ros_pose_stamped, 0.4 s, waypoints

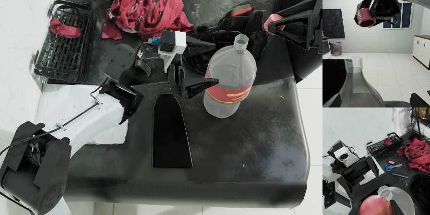R 370 -153 411, 30 90 -33, 85 -40 -33, 34. L 348 -40 309, 4 -99 14, -100 -5 -3, 85. Camera -13 18 870, 42 7 -91, 3 -100 -7
right_pose: {position: {x: 0.3697, y: -0.1531, z: 0.4111}, orientation: {x: -0.736, y: -0.353, z: -0.402, w: 0.416}}
right_gripper: {position: 0.0343}
left_pose: {position: {x: 0.3476, y: -0.0397, z: 0.3088}, orientation: {x: 0.469, y: -0.461, z: 0.550, w: 0.514}}
left_gripper: {position: 0.0846}

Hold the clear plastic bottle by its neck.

right_pose: {position: {x: 0.3761, y: -0.1615, z: 0.3856}, orientation: {x: -0.740, y: -0.425, z: -0.401, w: 0.333}}
right_gripper: {position: 0.0238}
left_pose: {position: {x: 0.3777, y: -0.0478, z: 0.3012}, orientation: {x: 0.419, y: -0.513, z: 0.471, w: 0.583}}
left_gripper: {position: 0.0939}
